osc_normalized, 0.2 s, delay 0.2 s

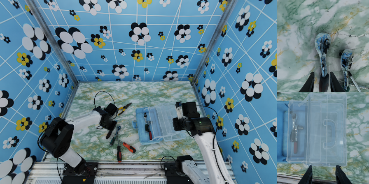R 208 -276 218, 45 7 -89, 14 -99 0, 39. L 257 153 39, 12 -4 -99, -36 -93 -1, 28. Camera -114 -53 901, 63 1 -77, 1 -100 -1

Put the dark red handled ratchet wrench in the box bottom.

[0.000, 0.000, 0.000, 0.000, 0.000, 0.000, 0.15, -0.017, 0.008, -0.041, 0.007, 0.017, 0.000, 0.37]
